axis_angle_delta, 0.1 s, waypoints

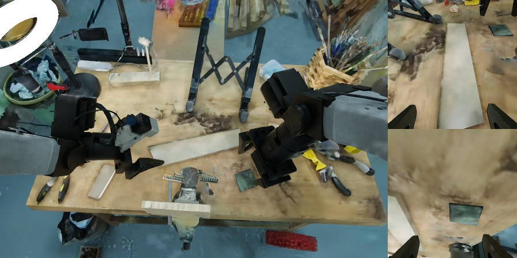R 252 -146 48, 0 30 -95, -95 -31 -10, 73. L 310 65 39, 21 -84 -51, -98 -22 -4, 80. Camera 54 -4 570, 49 -4 -87, -4 -100 2

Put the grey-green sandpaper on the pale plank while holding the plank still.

right position: -0.1 0.0 0.0; rotation: 0.13 0.91 0.38 0.4; gripper: 7.4
left position: -0.3 0.2 -0.5; rotation: 0.45 0.79 0.41 1.7
